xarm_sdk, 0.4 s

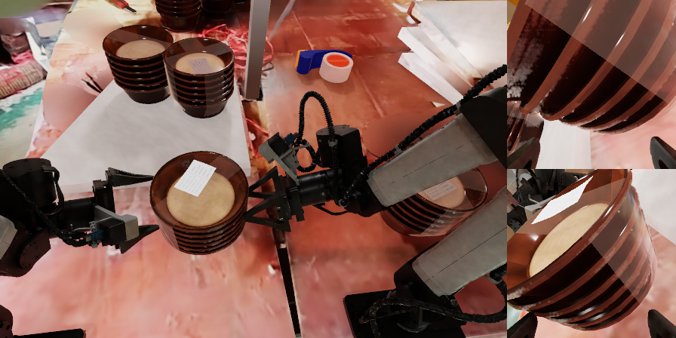R 199 -66 87, 0 96 -28, 85 -15 -51, 93. L 223 119 73, 29 -92 -26, -63 2 -78, 92. Camera -88 -3 554, 61 -13 -78, -13 -99 7
right.set_servo_cartesian([199.2, -66.3, 87.4, -119.2, -54.5, 24.2])
right.set_gripper_position(837)
left.set_servo_cartesian([223.2, 119.1, 72.9, -108.6, -35.1, -151.6])
left.set_gripper_position(835)

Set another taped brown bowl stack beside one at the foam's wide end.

right.set_servo_cartesian([172.7, -69.9, 66.7, -116.1, -45.8, 24.2])
right.set_gripper_position(846)
left.set_servo_cartesian([223.4, 119.2, 72.7, -108.7, -35.0, -151.5])
left.set_gripper_position(834)
